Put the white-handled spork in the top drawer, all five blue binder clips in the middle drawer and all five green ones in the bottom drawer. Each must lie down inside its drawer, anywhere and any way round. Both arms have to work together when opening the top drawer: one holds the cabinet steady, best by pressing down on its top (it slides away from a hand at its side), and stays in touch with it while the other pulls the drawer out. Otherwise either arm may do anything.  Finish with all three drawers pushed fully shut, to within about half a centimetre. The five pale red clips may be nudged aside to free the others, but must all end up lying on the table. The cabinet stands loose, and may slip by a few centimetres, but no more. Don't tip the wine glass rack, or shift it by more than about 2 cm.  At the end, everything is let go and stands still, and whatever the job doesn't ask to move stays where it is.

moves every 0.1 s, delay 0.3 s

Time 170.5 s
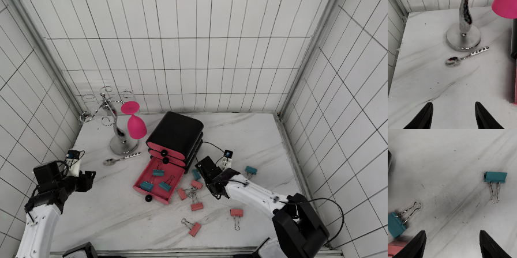C550 R535705358526577559593498462067 L395689352505565576600500493054

R541514528504495501500
R530522523502494500500
R512523516501493500500
R501517512501493501500
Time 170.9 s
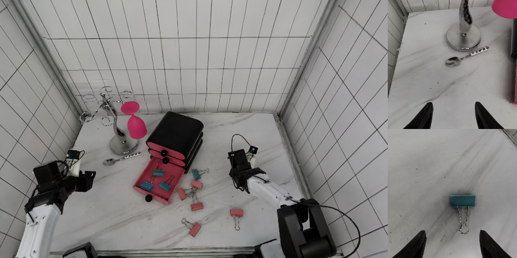C550 R560709366530577557589499454067 L395689352505565576600500493054

R496505510503494501500
R495499509504496501500
R497495506504498500500
R498493503503500499500
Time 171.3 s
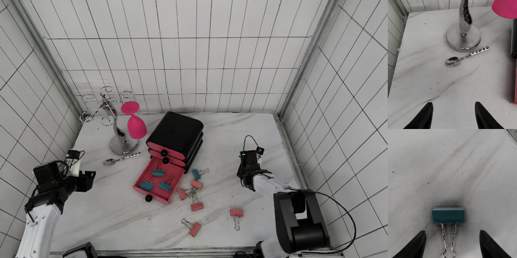C550 R567717369529578556590498457067 L395689352505565576600500493054

R499494502
R500494502
R500494502
R500494502
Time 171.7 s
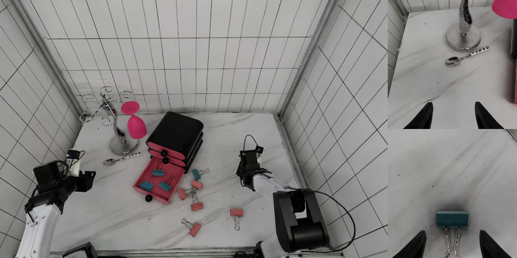C550 R566716370528577558591498458067 L395689352505565576600500493054

R500494502
R500494502
R500494502
R499494502
R499495502
R499496502
R499497502
R499497502
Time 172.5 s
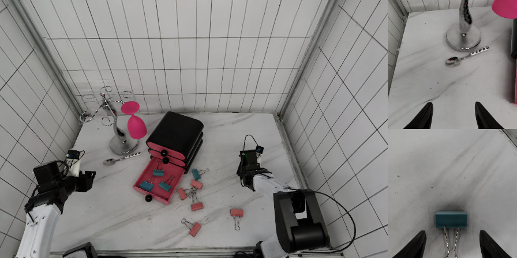C550 R566716370529576558590498457067 L395689352505565576600500493054

R499496502
R499496502
R499497502
R499497502
R499496502
R499496502
R499496502
R499501504
R500506506501499501500
R500513508
R501521509500498502500
R501526509499497502500
R502527508500497502500
R501523508
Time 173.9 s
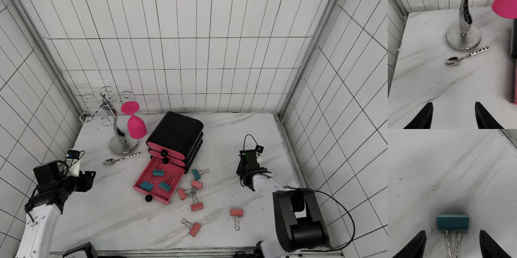C550 R566716372529575559590499457067 L395689352505565576600500493054

R499519507
R499513506
R500509505501499501500
R500507503
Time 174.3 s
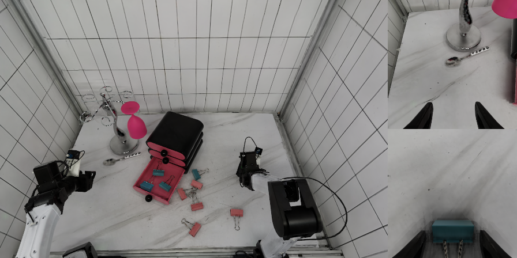C550 R567723373529576559591499458067 L395689352505565576600500493054

R500507502
R500507501499499501460
R500506501499499501460
R500506501499499501460
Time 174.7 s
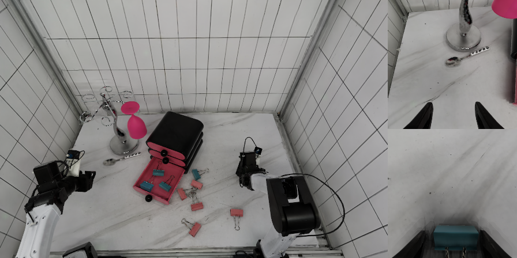C550 R567724375528575560591500458067 L395689352505565576600500493054

R500506501499499501460
R500506501499499501460
R500496501499500500490
R500486500
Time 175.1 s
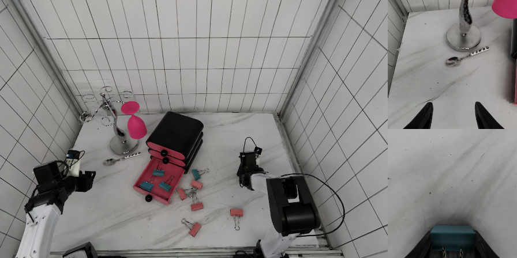C550 R567724375528575560591500458048 L395689352505565576600500493054

R496472498499501499490
R492459496500502498490
R477450490502501498490
R461451484501500498490
R445461473499499499490
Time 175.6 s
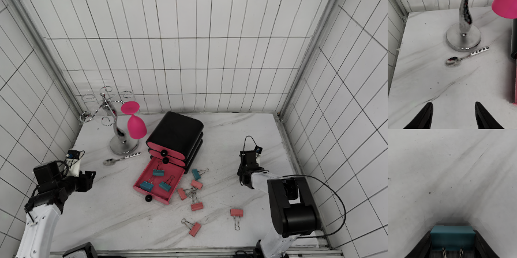C550 R567721375529576559591498458049 L395689352505565576600500493054

R438468468498500499490
R436471464498501499490
R437470464499503499490
R439472465499504498490
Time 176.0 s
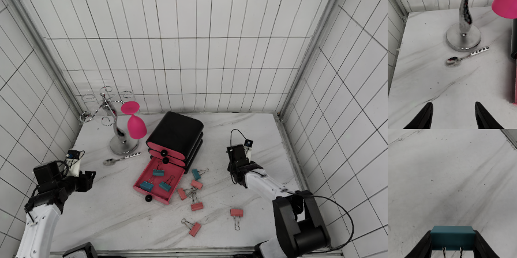C550 R551706372525573563593499464049 L395689352505565576600500493054

R440478466498505496490
R441486469497505494490
R443488472498505494490
R442491482500504495490
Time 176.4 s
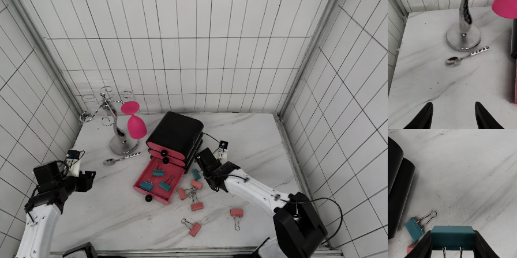C550 R523696363518574565596501472049 L395689352505565576600500493054

R441494491501503495490
R438503502501501495490
R436510508501500495490
R436514512501499495490
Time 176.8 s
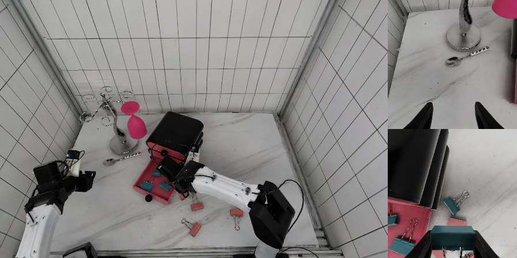C550 R497692356517575564597499475049 L395689352505565576600500493054

R435515512501498494490
R447515510500498494490
R460516508500498494490
R483516502498498492490
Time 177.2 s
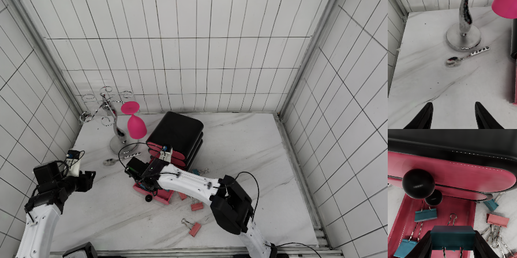C550 R471696360514575565598500478049 L395689352505565576600500493054

R496514500497498492490
R505510497497499492490
R506506496498499494490
R506503498499500496490
